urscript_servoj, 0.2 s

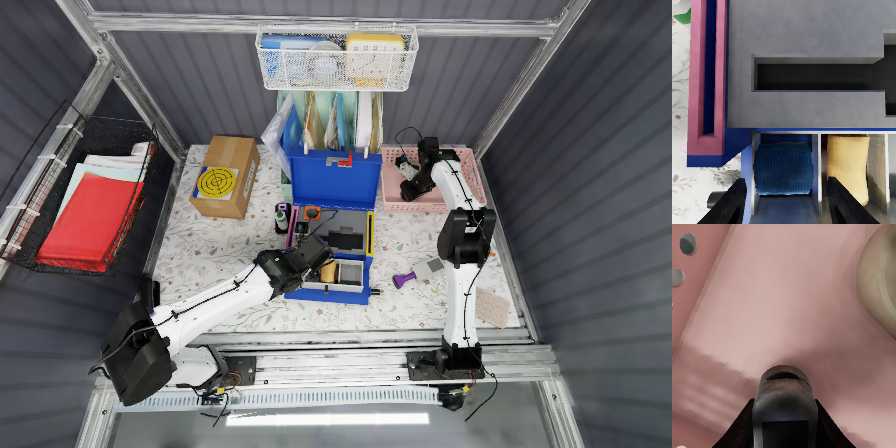R joints 1 147 133 -66 -6 -28, 539 -282 23, 19 11 -98, 48 -87 0, 36. L joints -51 89 63 -43 -21 -40, 265 74 104, 47 -4 -88, -9 -100 -1, 59. Camera 1 1 850, 46 -2 -89, -3 -100 1
servoj([0.0103, 2.5590, 2.3260, -1.1561, -0.0976, -0.4934]) # right
rq_move(155) # right
servoj([-0.8911, 1.5603, 1.1024, -0.7542, -0.3715, -0.7059]) # left
rq_move(91) # left

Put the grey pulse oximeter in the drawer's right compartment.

servoj([0.0101, 2.4446, 2.2486, -1.1192, -0.0970, -0.4937]) # right
rq_move(170) # right
servoj([-0.8406, 1.4135, 1.1208, -0.9015, -0.3594, -0.6582]) # left
rq_move(93) # left
